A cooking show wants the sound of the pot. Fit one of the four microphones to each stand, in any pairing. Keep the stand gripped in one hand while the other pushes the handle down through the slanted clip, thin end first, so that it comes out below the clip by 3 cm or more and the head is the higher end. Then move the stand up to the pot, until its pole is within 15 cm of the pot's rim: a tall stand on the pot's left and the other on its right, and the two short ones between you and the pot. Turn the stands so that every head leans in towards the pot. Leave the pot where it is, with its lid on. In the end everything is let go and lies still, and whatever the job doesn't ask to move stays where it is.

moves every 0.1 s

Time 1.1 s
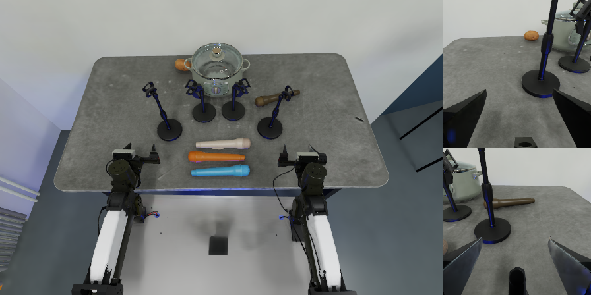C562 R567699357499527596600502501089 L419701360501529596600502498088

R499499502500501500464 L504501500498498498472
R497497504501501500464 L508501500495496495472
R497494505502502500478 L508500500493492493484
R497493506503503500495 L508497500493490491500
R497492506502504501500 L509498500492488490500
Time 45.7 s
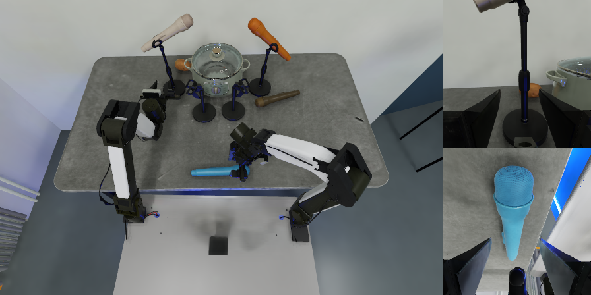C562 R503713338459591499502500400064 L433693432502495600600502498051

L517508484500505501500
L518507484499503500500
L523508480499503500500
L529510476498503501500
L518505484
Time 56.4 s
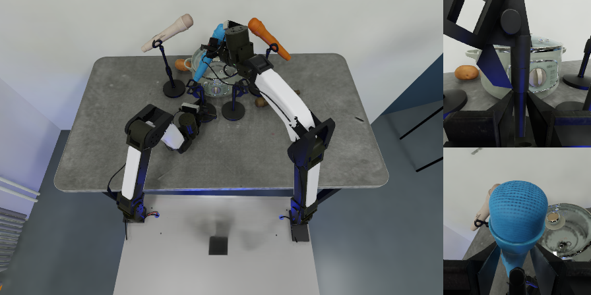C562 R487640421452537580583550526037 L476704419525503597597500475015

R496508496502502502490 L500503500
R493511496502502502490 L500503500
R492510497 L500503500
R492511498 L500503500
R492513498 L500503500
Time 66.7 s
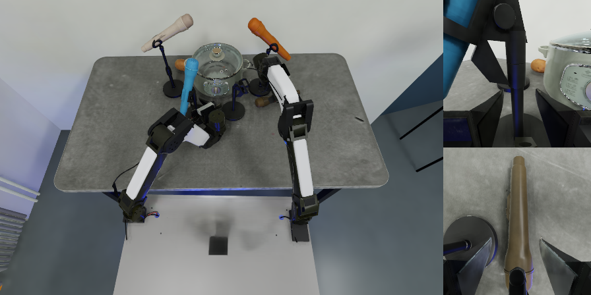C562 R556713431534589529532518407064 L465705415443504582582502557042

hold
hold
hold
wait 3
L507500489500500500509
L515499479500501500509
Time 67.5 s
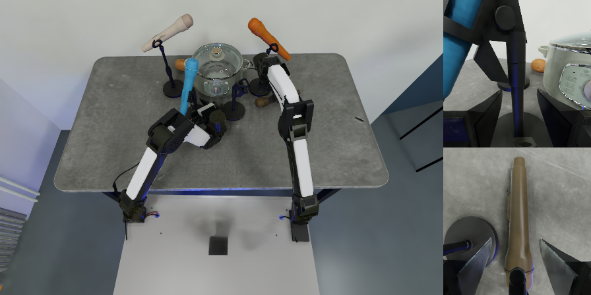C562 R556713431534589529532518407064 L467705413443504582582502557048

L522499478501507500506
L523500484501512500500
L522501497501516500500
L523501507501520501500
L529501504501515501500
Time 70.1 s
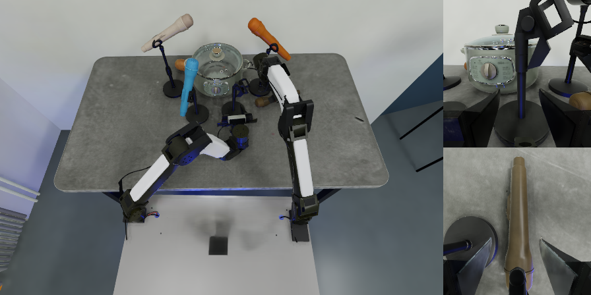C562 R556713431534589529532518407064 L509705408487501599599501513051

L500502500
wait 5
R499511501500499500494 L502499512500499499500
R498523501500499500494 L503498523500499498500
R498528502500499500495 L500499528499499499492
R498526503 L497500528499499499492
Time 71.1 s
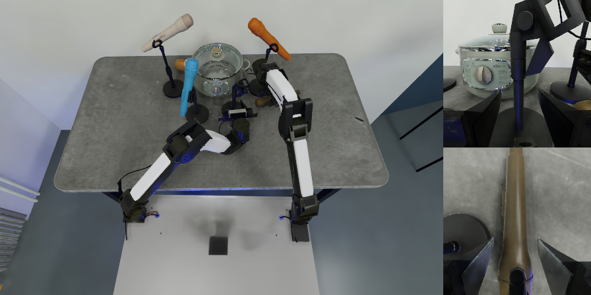C562 R555721431535589528532517407058 L509705416486501599599501514047

R498518503 L498501521499500500487
R499514502 L500501513500501500491
R499508501501500500460 L501500506500501500460
R499505501500500500460 L501499503500500499463
R500502501500500500460 L501499501500500499478
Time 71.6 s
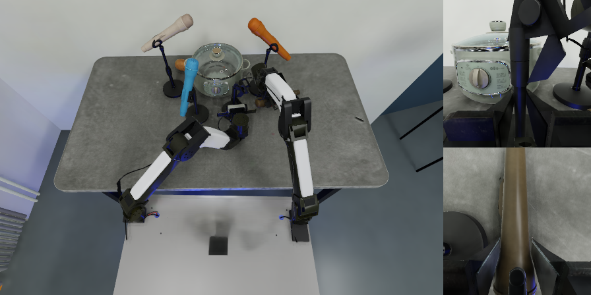C562 R555725431535589529532518407039 L509706421486502599599501514015

R500501501500500500462 L501499501500500499485
R500501500500500500462 L501499500500500499485
R500501500500499500462 L501499500500500499485
R501489500498498499490 L501485500
R502475499496496498490 L502471499
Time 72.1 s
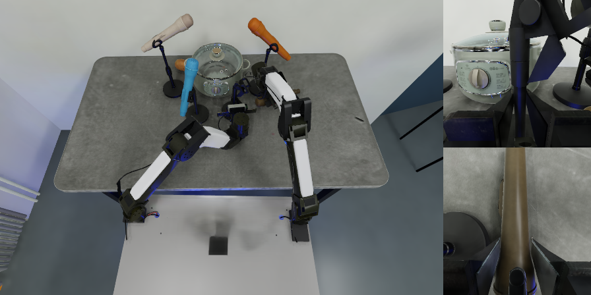C562 R555722432535589530533518407039 L509705421486503599599503514015

R507472495493491496490 L510467491501499499490
R512478490489487494490 L518468482503498498490
R518483487487484492490 L525481475502498498490
R521483487488483492490 L526488474501497499490
R522482487488481492490 L522492477501496498490
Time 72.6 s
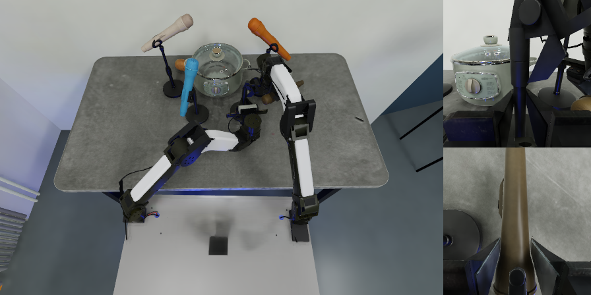C562 R561713428537590523553500415039 L519697412485502599599502515015

R522478488490481491490 L520496478501496499490
R521480488490481491490 L519496479501496499490
R521482488490481491490 L518494479501497499490
R520482489490481491490 L517494481501497499490
R519481489490481491490 L516494482501497499490
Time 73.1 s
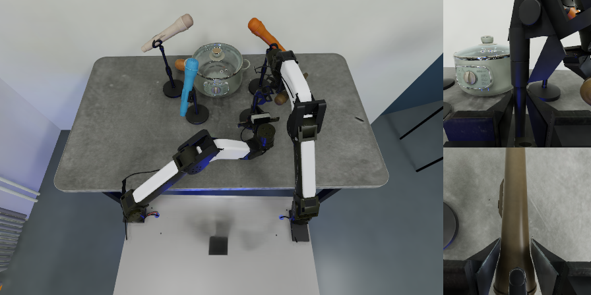C562 R570704423541589521574480436039 L529697402482502598598502518015

R518482490490481491490 L514495484
R516482490490481490490 L514495485
R514483491490481490490 L513495486501498499490
R512483492491481490490 L512496487
R509483493491482490490 L510496489500498499490
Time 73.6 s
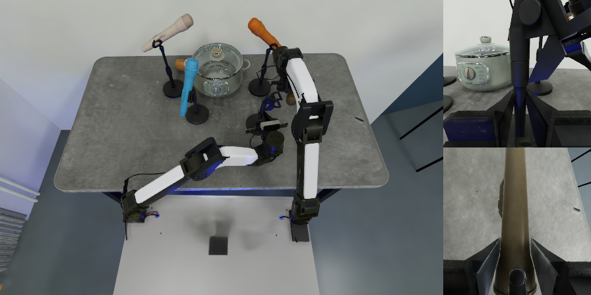C562 R576697418548585520585461465039 L536697395479501598598503521015

R508483494491482489490 L508495490
R505484495491483489490 L507496492
R501484496491483489490 L507499493501498498490
R497485497491483488490 L505501495
R496485497491483488490 L502501496
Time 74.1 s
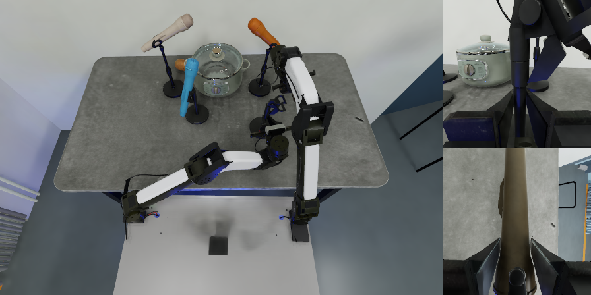C562 R577690417557579522582443495039 L539698392478501597597502522015

R494485498491483488490 L501500498
R492486499490484488490 L501499498
R490486499490484487490 L501500499
R488487500490484487490 L501500499
R486488500490485487490 L500499499
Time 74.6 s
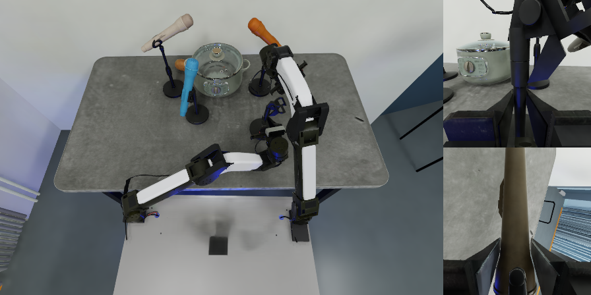C562 R573684416566571526566429524039 L539701391477501597597502523015

R485488500490485487490 L500498499
R485488500490485487490 L500498499
R484487500490485487490 L500499499
R483486500490485487490 L501499499
R483485499490485487490 L501499499
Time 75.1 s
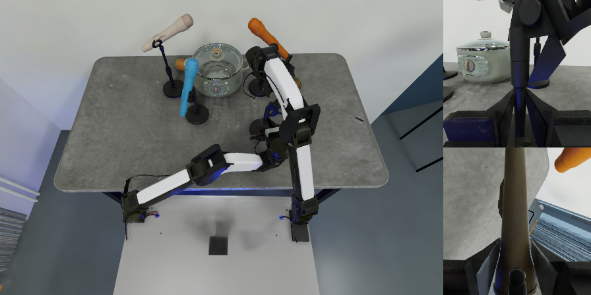C562 R565678416572561533542424550039 L539702391477501597597502523015

R483484497490485487490 L501498499
R483483496490485487490 L500496500
R483480495490485487490 L500496500
R484477494491485487490 L500496500
R485475492491486487490 L500496500
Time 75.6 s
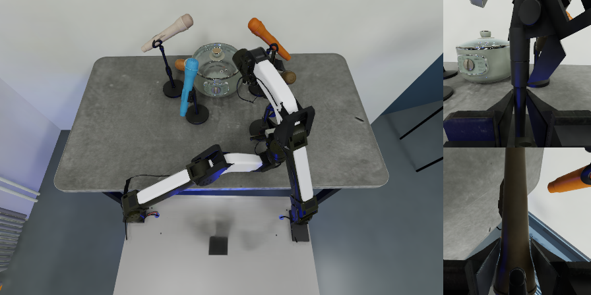C562 R556670415575552541512428568039 L539702391477501597597502523015

R485475492491486487490 L500497500
R485477490490485486490 L500497500
R486475490490485486490 L500497500
R486476490491486487490 L501498500
R486478490491486487490
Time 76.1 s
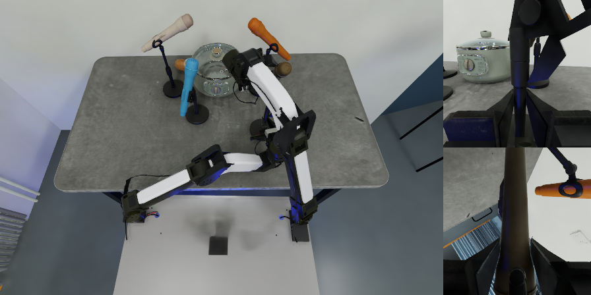C562 R549660410574543552480441578039 L539702391477501597597501523015

R486479490490486486490 L500500500
R487478490490486486490
R488480489490487485490
R488481489490487486490
R488483490489487485490
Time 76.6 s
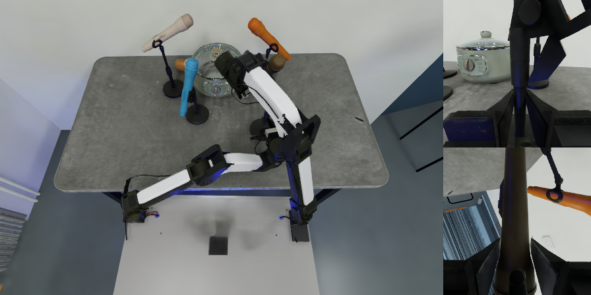C562 R542651405571536561451462579039 L539701391477501597597500523015

R488484490489488485490
R488486490489488485490
R488487490488488485490
R489487490488488485490
R490487490489488485490
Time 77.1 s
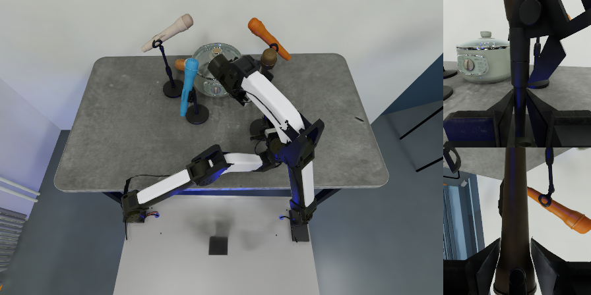C562 R536645401566532568431490572039 L539702391477501597597501523015

R490488491489489485490
R490488491488489485490
R490490491487489485490
R491490490487489485490
R491490490487489485490
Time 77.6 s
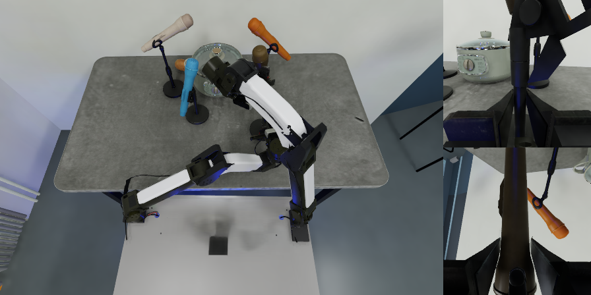C562 R531640397561531573421519558039 L539702391477501597597501523015

R492492491487489486490
R496495493491492490490
R496496494491493492490 L500503500
R495497495491493492490 L500505500
R494498494490492491490 L500507500
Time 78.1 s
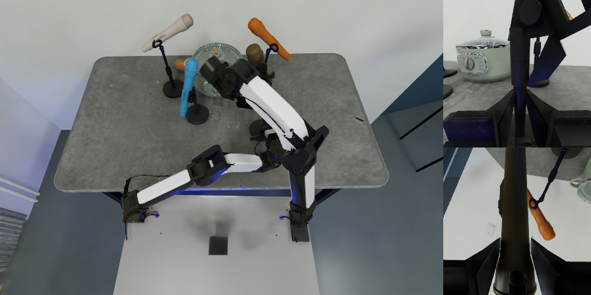C562 R528637395557531576419539544039 L539703391477501597597501523015

R497503494489491491490 L501506500
R499504494488491491490 L501506500
R500503495490492493490 L501504500
R500503497494495496490
R499502499497498499490
